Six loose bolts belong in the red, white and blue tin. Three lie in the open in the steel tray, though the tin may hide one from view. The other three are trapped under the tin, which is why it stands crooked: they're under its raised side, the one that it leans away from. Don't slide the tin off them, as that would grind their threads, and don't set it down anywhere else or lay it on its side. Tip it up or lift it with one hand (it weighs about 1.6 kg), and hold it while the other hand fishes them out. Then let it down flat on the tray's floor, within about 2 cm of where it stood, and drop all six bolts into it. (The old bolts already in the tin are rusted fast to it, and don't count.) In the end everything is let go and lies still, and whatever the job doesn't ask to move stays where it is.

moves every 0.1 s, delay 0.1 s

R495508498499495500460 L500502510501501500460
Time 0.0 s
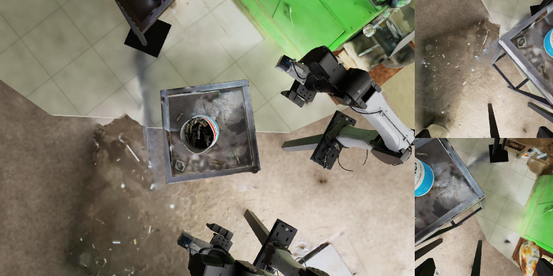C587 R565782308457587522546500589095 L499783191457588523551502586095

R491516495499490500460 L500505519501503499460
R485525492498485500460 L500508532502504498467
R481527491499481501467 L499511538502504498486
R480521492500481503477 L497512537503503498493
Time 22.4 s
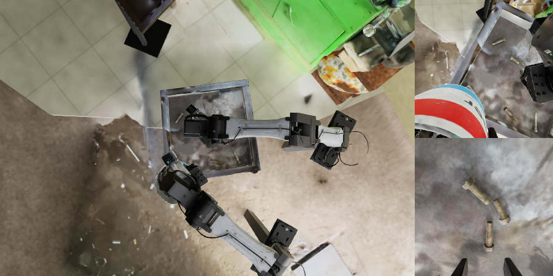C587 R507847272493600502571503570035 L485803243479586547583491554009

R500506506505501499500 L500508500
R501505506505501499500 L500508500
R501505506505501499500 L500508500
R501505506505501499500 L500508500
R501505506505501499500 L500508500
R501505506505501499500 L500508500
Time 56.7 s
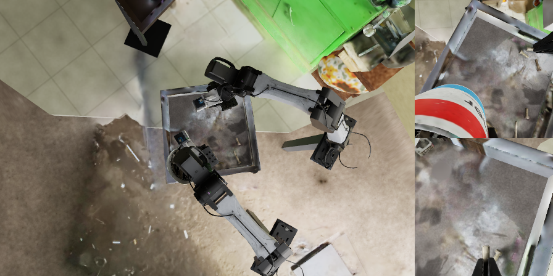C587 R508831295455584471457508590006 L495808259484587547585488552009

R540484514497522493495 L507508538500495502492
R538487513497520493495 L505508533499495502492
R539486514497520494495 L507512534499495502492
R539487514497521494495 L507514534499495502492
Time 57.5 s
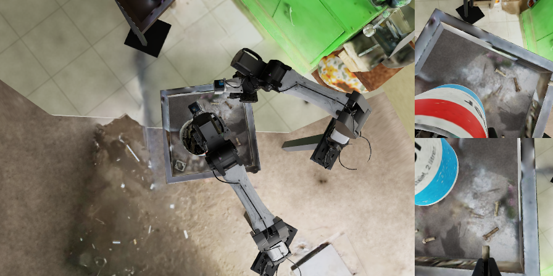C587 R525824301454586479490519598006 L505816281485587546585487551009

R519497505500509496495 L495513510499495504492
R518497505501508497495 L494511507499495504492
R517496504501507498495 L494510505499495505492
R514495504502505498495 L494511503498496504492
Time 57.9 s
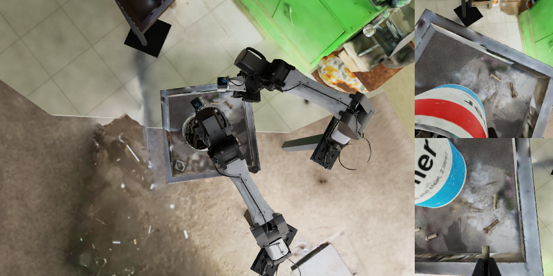C587 R528824302455587480496521598006 L506818284485587547585487552009

R512496504502504499495 L494515501498496504492
R510496504502504499495 L496519500497496503492
R510496504502504499495 L497522499496496502492
R510496504502504499495 L498520498496497502492
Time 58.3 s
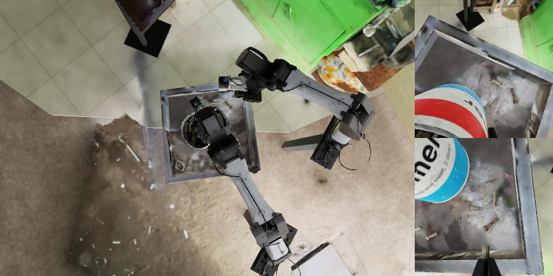C587 R529824302455587480497521598006 L505819285483586548584487553009

R510496504502503499495 L498518498496497502492
R510496503503503499495 L497516497496497502492
R510496504503503499495 L497515497496497502492
R510496503503503499495 L497514497496497502492
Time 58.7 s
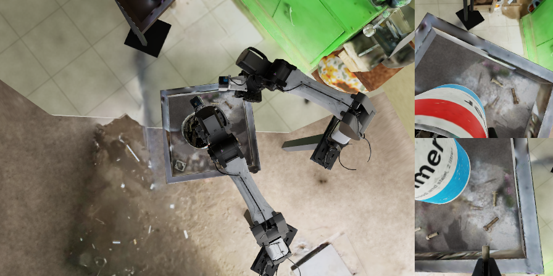C587 R529824302455587480498521598006 L505820286483586548584487553009

R510496503502503499495 L497514497497497502492
R509496503502503499495 L497514497497497502492
R509496503502503499495 L497513497497497502492
R509496503502503499495 L497513496496497502492
R509496503503503499495 L497513496496497502492
R509496503502503499495 L498513496496497502492
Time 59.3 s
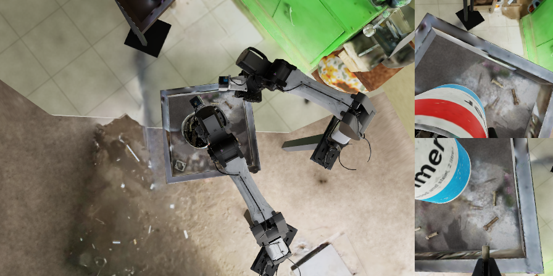C587 R529824302456587480498521598006 L505820286483586548584487553009

R509496503502503500495 L498513496496497502492
R508497503 L498513496496497502492
R507498502 L497513496496497502492
R506498502 L497513496496497502492
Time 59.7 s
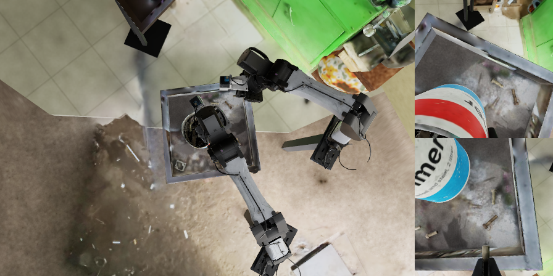C587 R530824302455587481499521598006 L505820286483586548584487553009

R506498502 L498512496496498502492
R506497502 L498511496497498502492
R505497503 L498511496497498502492
R505497503 L498511496497498502492
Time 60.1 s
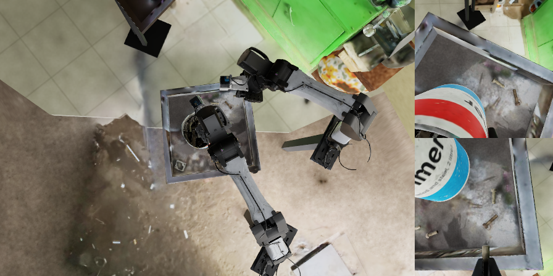C587 R530824302456588481499521598006 L505821286482586547584488553009

R505497503 L498509496497498502492
R505497503 L498507497497498502492
R505497503 L498507497497498502492
R504497502 L498507497497498502492
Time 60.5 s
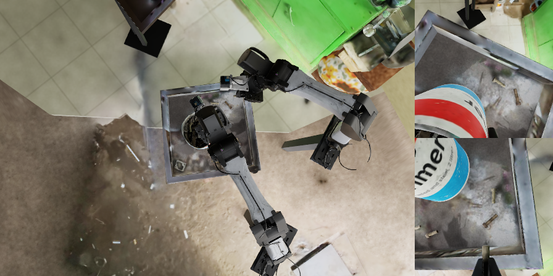C587 R530824302456588481499521598006 L505822286482587547584488554009

R503498502 L498507497498498502492
L498507497498498502492
L498507497498498501492
L498506497498498501492
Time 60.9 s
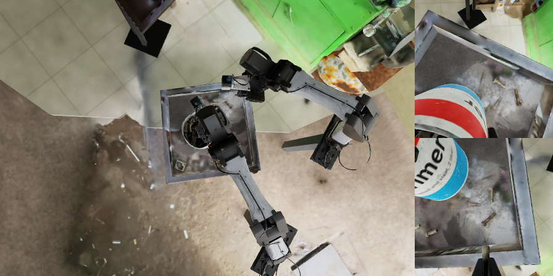C587 R531823302455588483500519598006 L505822286482587547583488554009

L498505497
L498505497
L498505497
L498505497
L498505497
L499513497497499502492
L501522497496499502492
L502525498496500502492
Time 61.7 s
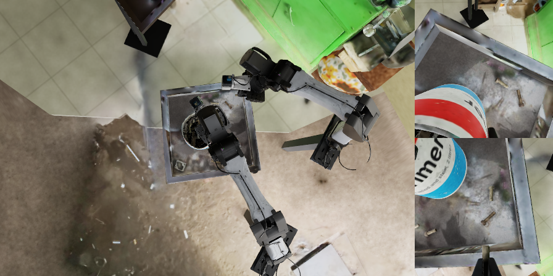C587 R532823303455588483501519598006 L504824285480587545583490555009

L502524498497500501492
L501520500
L498517501
L500520498497500499492
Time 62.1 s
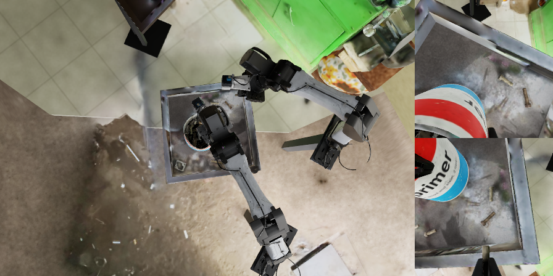C587 R531823303455588483501519598006 L505829285480587544583492555009

L504526494495500496492
L505530493493500495492
L507533492492500494492
L508536491492500493492
L508536491492500493492
L509538491491500492492
L510541490490501491492
L511544489489501490492
L512546488489501490492
L512545489489501490492
L512546489489501490492
L512546489489501490492
L512546489489501490492
L512545489489501490492
L512546489489501490492
L512545489489501490492
L511545489489501490492
L511545489489501490492
L512545489489501490492
L512545489489501490492
L512545489489501490492
L512545489489501490492
L512545489489501490492
L512544489489501490492
L514543481486500488534
R500499500 L517541473484499486534
L519541472483499486525
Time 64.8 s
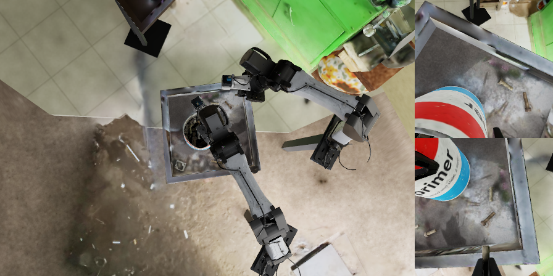C587 R531823303455588483501519598006 L504829286478587545583492555029

L522540469482499485500
L522531469482499485500
R500498500 L522522469482499485500
R500498500 L522513468482500485500
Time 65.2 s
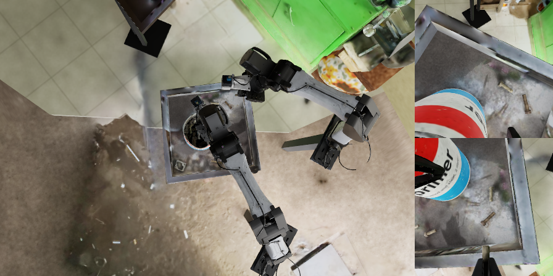C587 R531823303455588483501519598006 L504828287478586546583492555042

R500498500 L522510465481500485500
R500498500 L521510458481500485500
R500497500 L518510452480500486500
R500497500 L515514444481501487500
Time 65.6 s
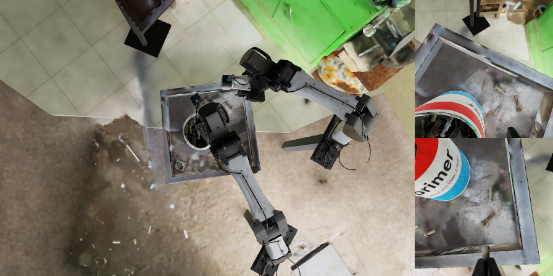C587 R531823303455588483501519598006 L503818287477585547583492555042

R500497500 L511510439483502488500
R500497500 L510509436485503489500
R500497500 L511513435485504489500
R500496500 L513521437484504488500
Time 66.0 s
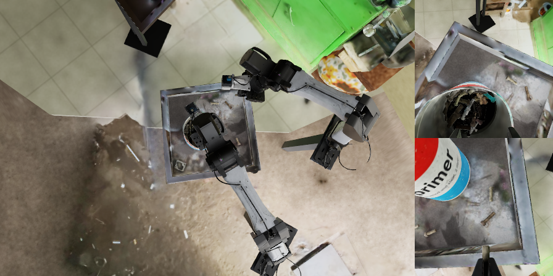C587 R531823303455588483501519598006 L499811278475585546583495555042

R500496500 L514527439484505488500
R494491494501499500495 L515529441485505487500
R487486489503499500495 L515527442486506488500
R478478482505499499495 L515523448488505488500
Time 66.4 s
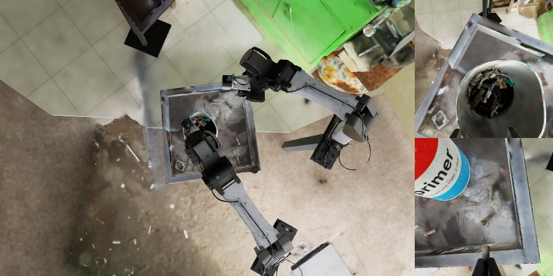C587 R531823303455588484501519598006 L495809266473586544585500553042

R472475476506498499495 L517523453488505488500
R473478476505499498495 L519524458489505487500
R474485477504501496495 L520527459488505486500
R475491478504502493495 L520528458488505486500
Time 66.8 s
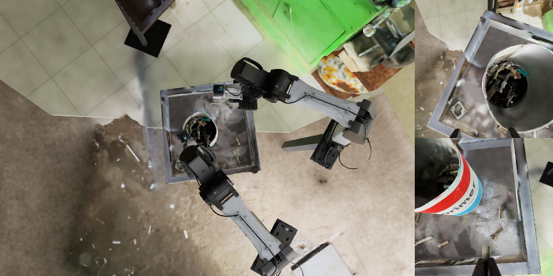C587 R522812295452587488497512599006 L491806257470584544586504551042

R473492477505501493495 L520527458489505486500
R472493475505501494495 L521527457489505486500
R473495474506501494495 L521526458489505486500
R473497475506502494495 L522526460490505485500
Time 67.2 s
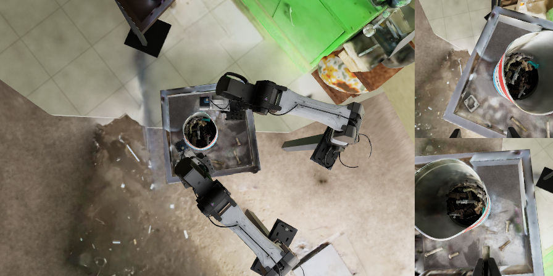C587 R513805287454588492495506600006 L488804249468584544587508549042

R472505474507502493495 L522527459490505485500
R472513473507502493495 L522528457489505484500
R478517479506502493495 L524530461490505484500
R484530484505502493495 L525530461490505483500
